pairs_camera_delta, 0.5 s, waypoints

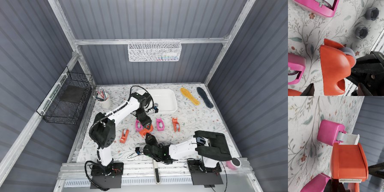R 27 271 817, -32 -39 86, -31 -81 -49, 9. L 15 201 798, 28 79 54, 46 38 -80, 58. Camera 886, -1 -63 -77

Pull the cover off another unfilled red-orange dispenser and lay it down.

R: grip=-9 | L: position x=+8 y=+24 z=+16 rotation rx=-0.8 ry=+1.6 rz=-1.3 grip=+1
